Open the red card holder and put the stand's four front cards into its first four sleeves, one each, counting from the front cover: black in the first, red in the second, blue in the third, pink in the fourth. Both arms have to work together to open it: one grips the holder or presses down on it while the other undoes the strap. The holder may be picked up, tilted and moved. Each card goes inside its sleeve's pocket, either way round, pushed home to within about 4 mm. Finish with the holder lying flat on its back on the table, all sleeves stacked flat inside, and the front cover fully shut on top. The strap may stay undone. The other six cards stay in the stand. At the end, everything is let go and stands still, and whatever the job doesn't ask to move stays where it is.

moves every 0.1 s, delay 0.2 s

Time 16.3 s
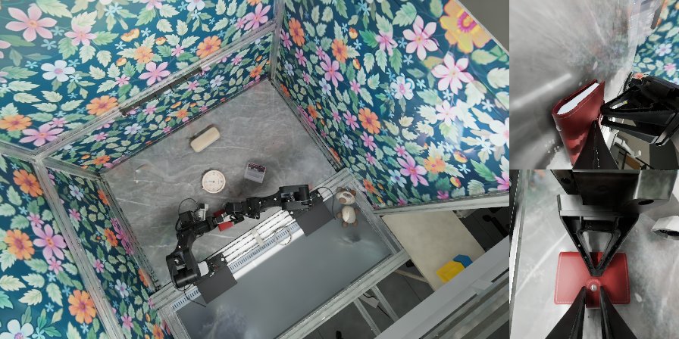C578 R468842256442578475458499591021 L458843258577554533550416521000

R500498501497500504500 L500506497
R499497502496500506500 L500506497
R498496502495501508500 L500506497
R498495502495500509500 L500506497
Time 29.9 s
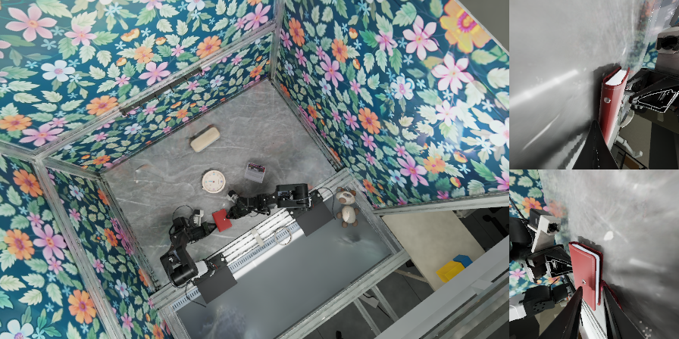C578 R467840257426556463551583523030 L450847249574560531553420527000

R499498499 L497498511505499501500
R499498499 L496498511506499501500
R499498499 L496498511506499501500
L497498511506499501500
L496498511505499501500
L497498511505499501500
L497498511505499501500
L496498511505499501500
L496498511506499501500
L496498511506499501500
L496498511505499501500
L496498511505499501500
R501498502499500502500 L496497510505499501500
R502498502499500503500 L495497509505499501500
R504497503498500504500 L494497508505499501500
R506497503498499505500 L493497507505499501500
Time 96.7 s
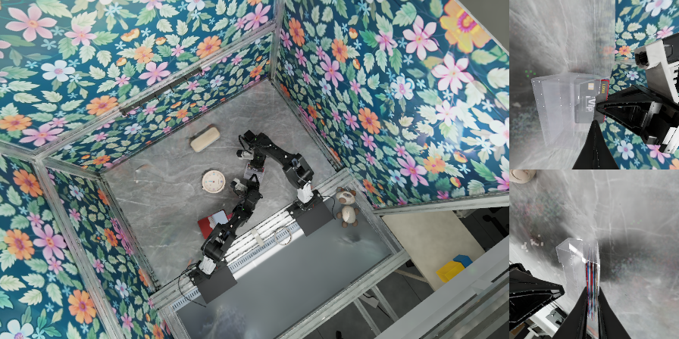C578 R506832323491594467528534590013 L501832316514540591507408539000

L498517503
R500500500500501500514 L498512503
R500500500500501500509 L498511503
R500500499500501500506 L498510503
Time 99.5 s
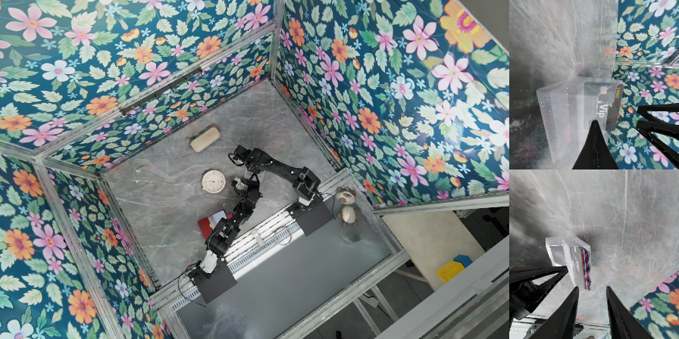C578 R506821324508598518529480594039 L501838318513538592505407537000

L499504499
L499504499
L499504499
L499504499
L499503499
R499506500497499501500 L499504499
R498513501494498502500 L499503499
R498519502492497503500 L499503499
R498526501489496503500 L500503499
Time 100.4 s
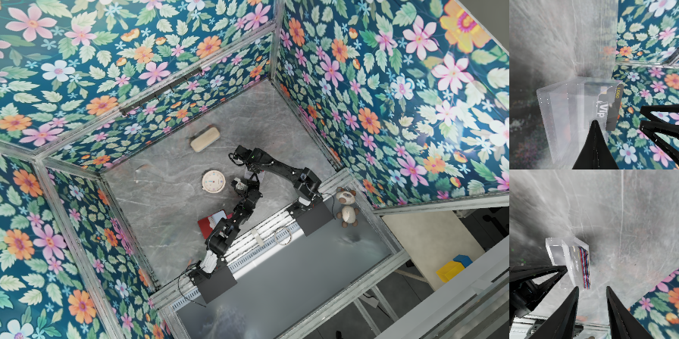C578 R506821324508598518529480594039 L501838318513538592505407537000

R497529497490495501500 L499503499
R495530494492496500500 L500503499
R495531492494496500500 L499503499
R496529492495497500500 L499503499
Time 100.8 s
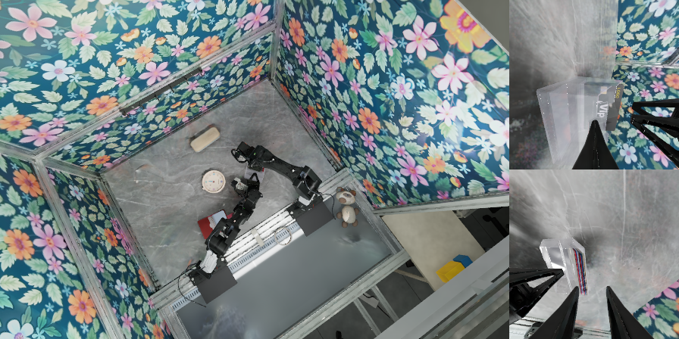C578 R506824326505599514529485595039 L501838318513538592506407537000

R496524494496498500500 L500503499
R495522495496498500500 L500502499
R496521495496498499500 L500502499
R497522493496498499500 L500502499
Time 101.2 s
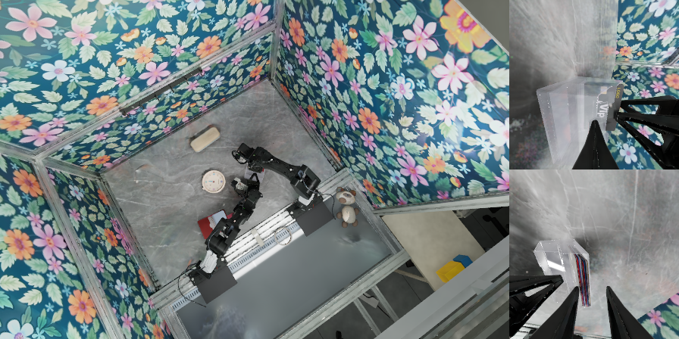C578 R506829325504599513529487595039 L501838318513538592506407537000

R498522493496498498500 L500502499
R499519495496498498500 L500502499
R499517497496498498500
R500516499496499498500 L500502499
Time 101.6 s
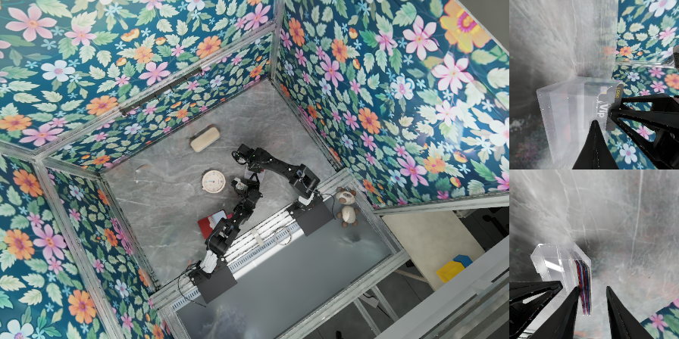C578 R506831325504599512528487595039 L501838318513538592506407537000

R501516500496499498500
R500515499497498498500 L500502499
R500514499497498499500 L500502499
R501513499497498499500
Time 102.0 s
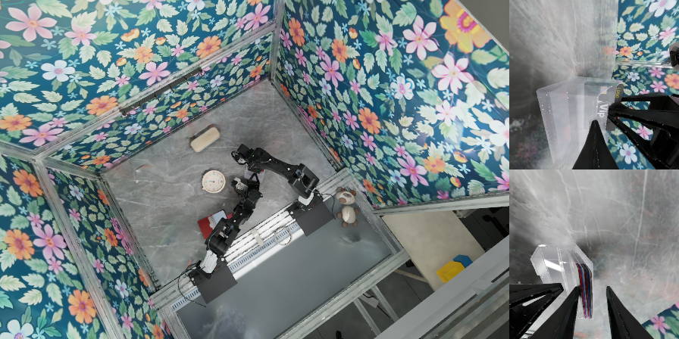C578 R505832325504599512528488595039 L501838318513538592506407537000

R501513498497499498500
R502513499497499498500
R502512499497499498500
R502509499
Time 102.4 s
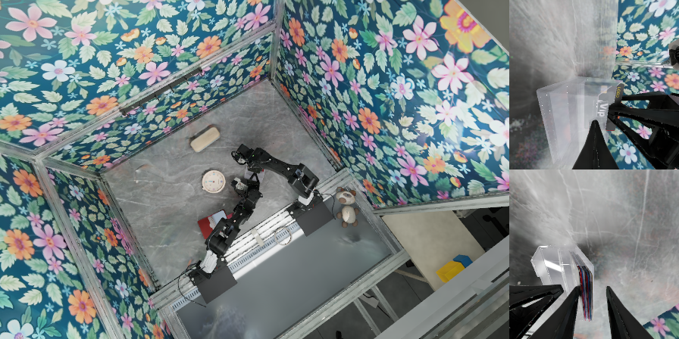C578 R505833325503599511527489596039 L501838318513538592506407537000

R502504500
R502502501
R502502501
R502501501
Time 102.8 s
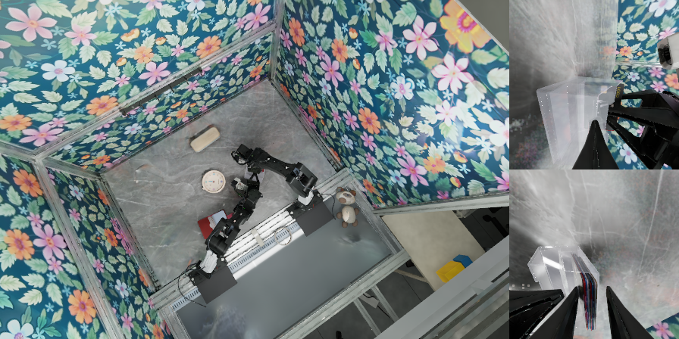C578 R505835324504600508526491596040 L501838318513538592506407537000

R502501501
R502501501
R502501501
R502501501
R502501501
R502501501
R502501501
hold
R502498501502500499500
R502495502504500498500
R502492502506501498495
R502490503508501497495
R502488503510501497491
R503485504512501497494
R503483505514501497492
R503481507515502497495
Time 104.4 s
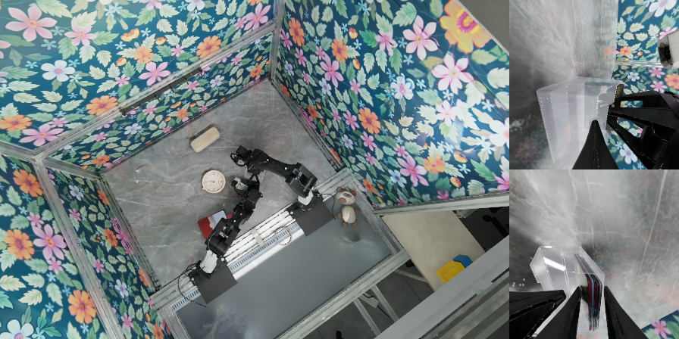C578 R505835323505599510525489596032 L501838318513538592506407537000

R502479508516502498492
R501477508516502498493
R501478508515501499494
R501481509512501500494 L500502500
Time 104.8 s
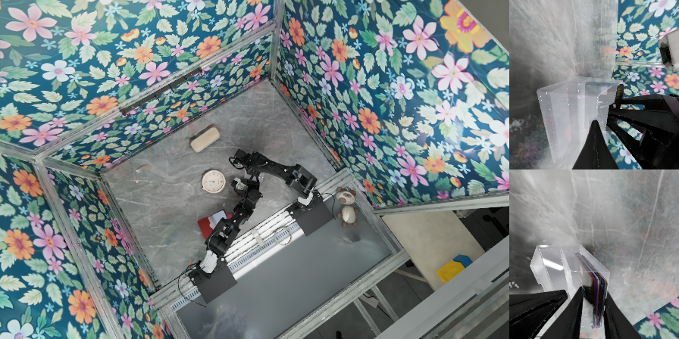C578 R505835322509598517524482595026 L501838318513538592506407537000

R502483509510502500505 L500502500
R502483509509502500500 L500502500
R502483508509502500500 L500503500
R501483509509502501500 L500502500
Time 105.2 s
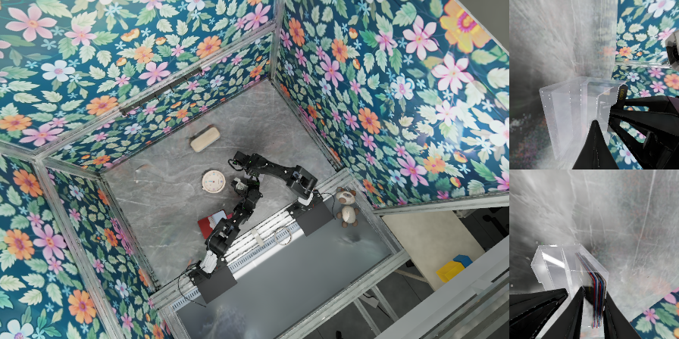C578 R505834322510597520524478595026 L501837318513537592506407537000

R501484509509501501500 L500503500
R501487508507501501500 L500503499
R502491507506501500500 L500504499
R501495505503501500500 L500504499
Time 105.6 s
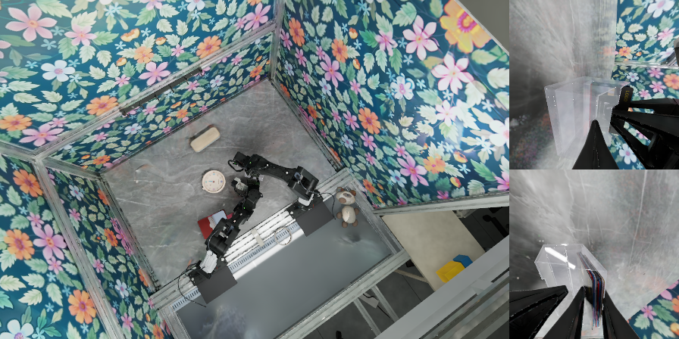C578 R505832323510597524525474593023 L501837318513537592505407537000

R500497504 L499504499
R496501497498500502500 L500502499
R495503496497499502500 L500502499
R495503497497499502500 L500502499
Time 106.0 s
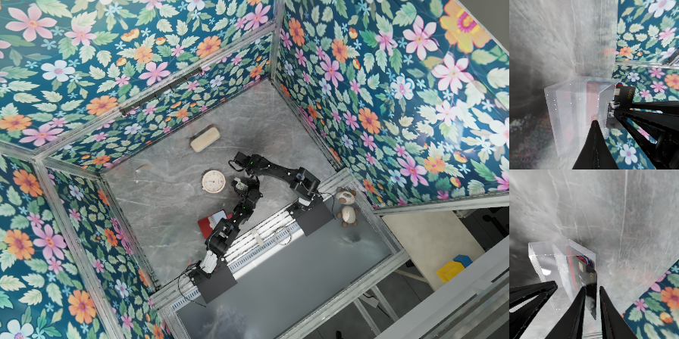C578 R506830325512595530525468591021 L501837318513538592506407537000

R496503497497499502500 L500502499
R496503497497499502500 L500502499
R496503497497499502500 L500502499
R496502497497499502500 L500502499
R496502497 L500502499
R497502497 L500502499
R497502497 L500502499
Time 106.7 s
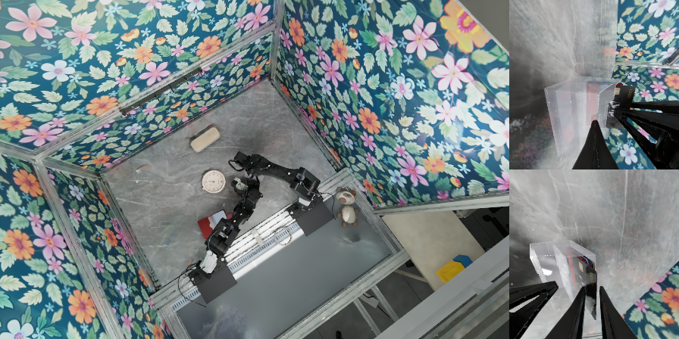C578 R506830325511595530526468591021 L501837318513538592506407537000

R498502497 L500502499
R499501497 L500502499
R500501497 L500502499
R500501497 L500502499
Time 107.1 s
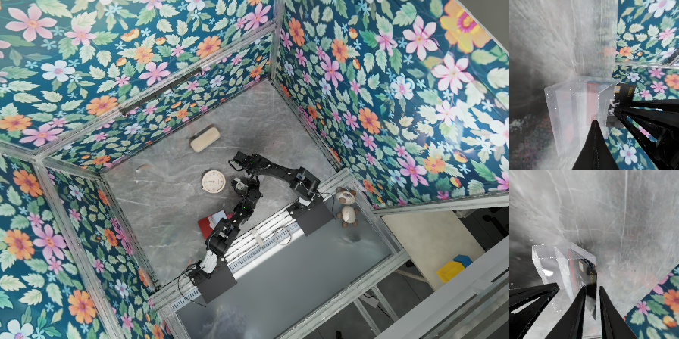C578 R505830325509595529526469592021 L501837318513538592506407537000

R500501497 L500502499
R501501498 L500502499
R501501498 L500502499
L500502499
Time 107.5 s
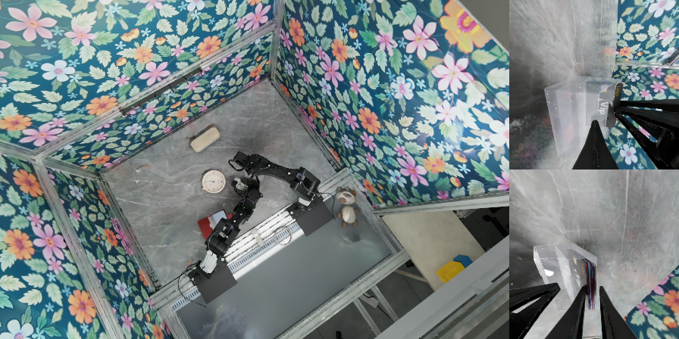C578 R505830325509595529526470592021 L501837318513538592506407537000

R499500500497500500514 L500503499
R498499502494499501507 L500504499
R496497503492498502509 L500505499
R497497503491498502500 L500506499
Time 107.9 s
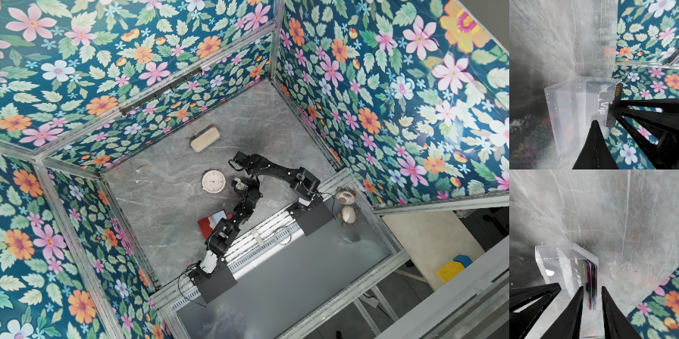C578 R505830325509596528526471592029 L501837318513538592506407537000

R498502499490498501500 L500507499
R499508496489498501500 L500508499
R501512494489498501500 L500508499
R501513493489499502500 L500508500
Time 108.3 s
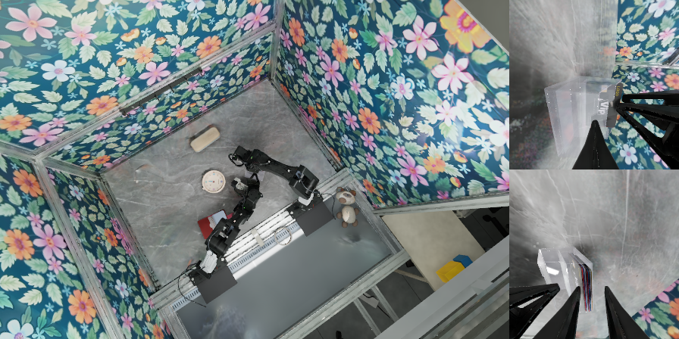C578 R504829327506598521526479594035 L501837318513538592506407537000

R500512494492499502500 L500508499
R500512495494499501500 L500508499
R500513495496499500500 L500508499
R501513496 L500508500
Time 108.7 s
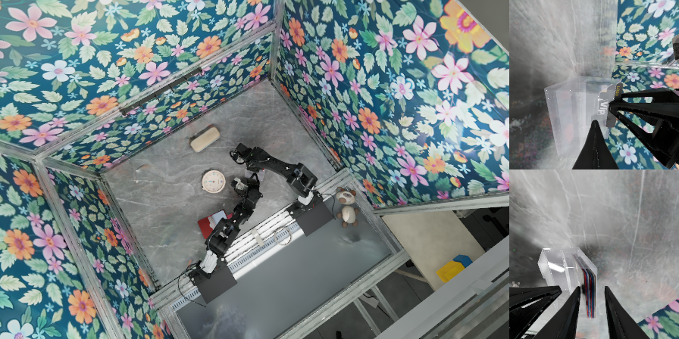C578 R504832326504599512525487596035 L501837318513537592506407537000

R503511498 L500508500
R504510499 L500508499
R505509500 L500508499
R506509501 L500508499
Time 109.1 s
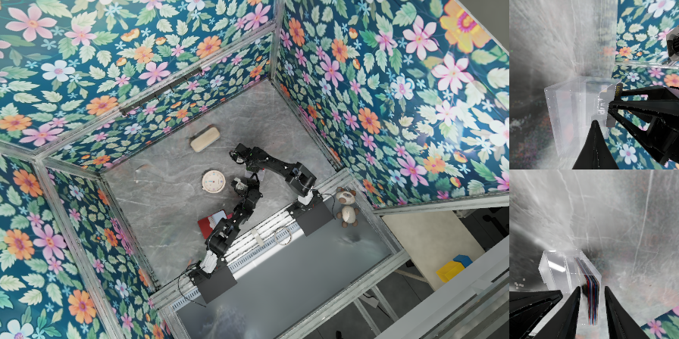C578 R503833326504599511524489596035 L501837318513537592506407537000

R505508499 L500508499
R505508498 L500508499
R505508498 L500508499
R505508498 L500508499
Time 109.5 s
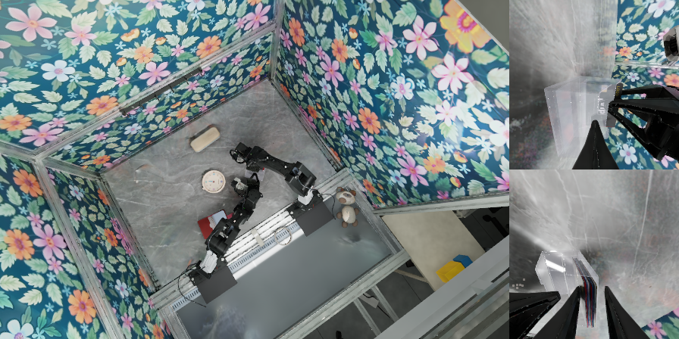C578 R503834327504599510524489596035 L501837318513537592505407537000

R505508498 L500508499
R505507499 L500508500
R504504500 L500508500
R503502500 L500508500
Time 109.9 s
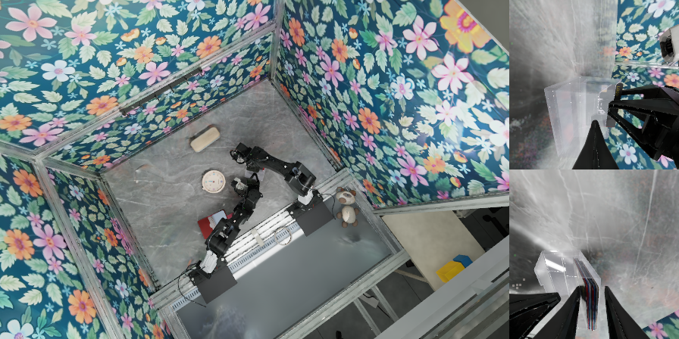C578 R504835326504600509524490597035 L501837318513537592505407537000

L500508499
L500508499
L500508499
L500508499
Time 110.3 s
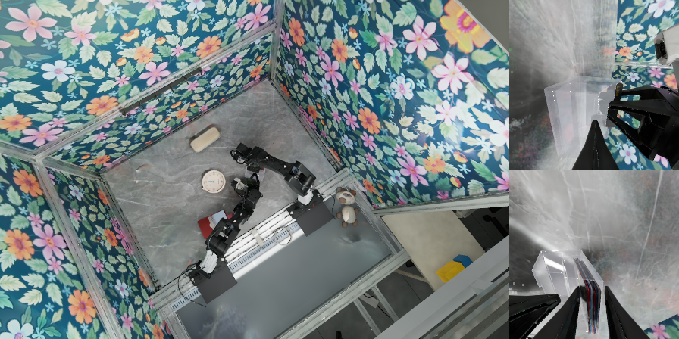C578 R504836326504600508524491597035 L501837318513537592505407537000

L500508499
L500508499
L500508499
L500508499
L500508499
L500508499
R501496502503500499500 L500508499
R501494503505500499500 L500508499
R501491504507500499495 L500508499
R501488505508500498495 L500508499
R502487505510501498493 L500508500
R502485507512501498500 L500508499
R502483507514502498494 L500508499
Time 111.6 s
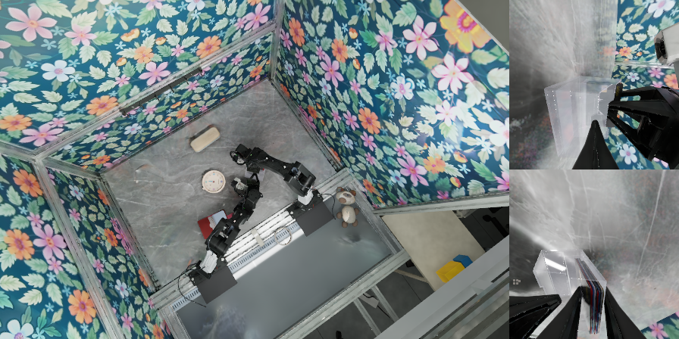C578 R504836325505599510523490597030 L501837318513537592505407537000

R501482508515502498500 L500508500
R501481508515502499493 L500508499
R501480509516502499494 L500508499
R502482509514502499495 L500509499
